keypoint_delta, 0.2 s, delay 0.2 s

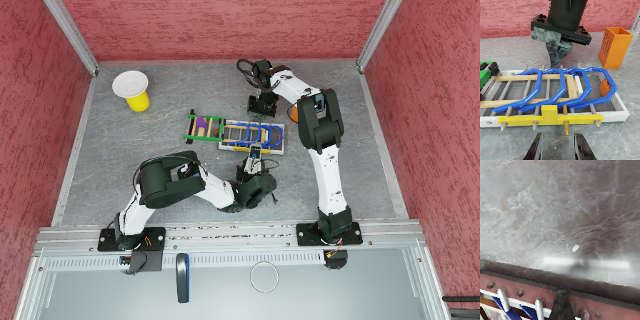R 61 887 628, -26 97 3, 96 26 -10, 0. L 53 855 452, 13 27 95, 99 0 -14, 28. Camera 917, 0 89 46, 100 0 0

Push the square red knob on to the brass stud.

L491461460504553476495552479
